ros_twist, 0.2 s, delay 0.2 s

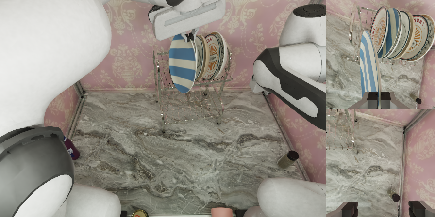R 349 -324 410, 12 -23 -97, 14 -96 24, 57. L 410 -11 567, 16 -16 -97, 27 -94 20, 3. Camera -122 68 871, 64 0 -77, 0 -100 -1

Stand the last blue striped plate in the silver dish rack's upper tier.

right_twist: {linear: {x: 0.000, y: 0.000, z: 0.000}, angular: {x: 0.00, y: 0.00, z: 0.00}}
right_gripper: {position: 0.059}
left_twist: {linear: {x: 0.122, y: 0.047, z: -0.036}, angular: {x: -0.03, y: -0.02, z: -0.12}}
left_gripper: {position: 0.000}
